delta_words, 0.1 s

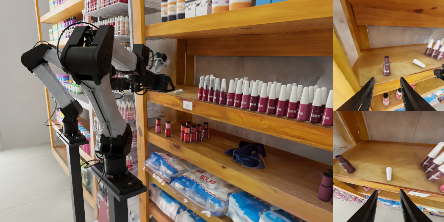R 6 135 971, 62 39 68, 75 -2 -67, 47. L -88 131 1097, 93 4 37, 37 0 -93, 55. Camera 379, 0 23 97, 100 0 0

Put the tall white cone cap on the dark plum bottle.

R right 1 up 3 away 1 tipaway 1 cw 1 close 1 L up 6 away 1 tipaway 1 tipright 2 close 1
